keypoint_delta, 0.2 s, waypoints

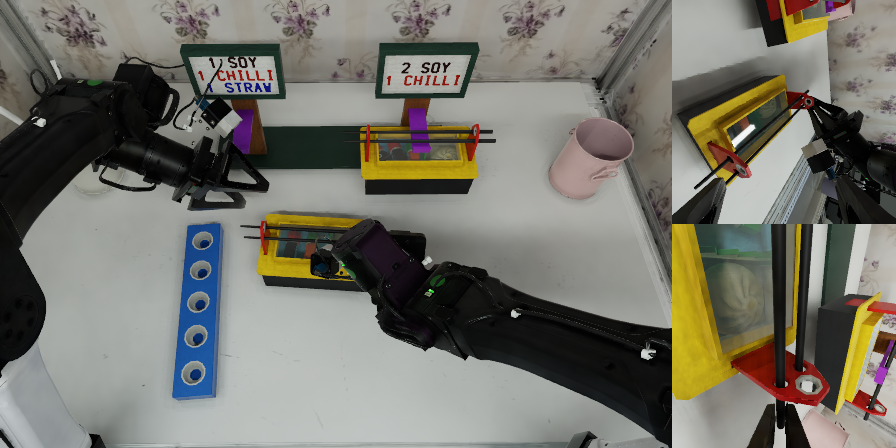R 84 622 309, 5 68 74, 4 -74 67, 6. L -128 551 361, 83 55 -7, 53 -82 -22, 80. Camera 717, 0 87 49, 100 0 0

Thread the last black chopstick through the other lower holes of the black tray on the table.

R492501501500494506500502498 L499500500499502501505496499
